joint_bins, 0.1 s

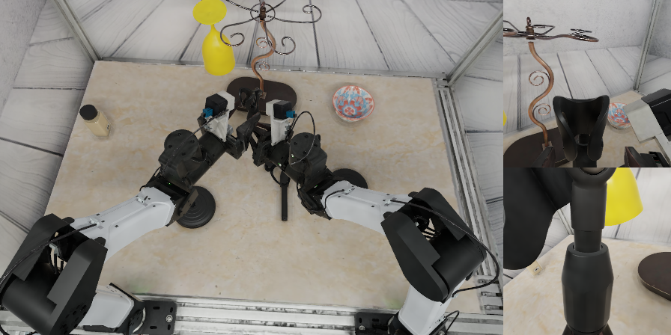R joints 39 113 59 46 -7 20, 421 58 176, 70 70 -13, 63 -69 -36, 16. L joints -27 92 43 49 9 -4, 410 69 254, 81 -59 1, -59 -81 6, 52. Camera 15 41 829, 42 1 -91, 5 -100 1

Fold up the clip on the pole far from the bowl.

128 128 128 128 128 127 0 128 128 128 128 128 128 136
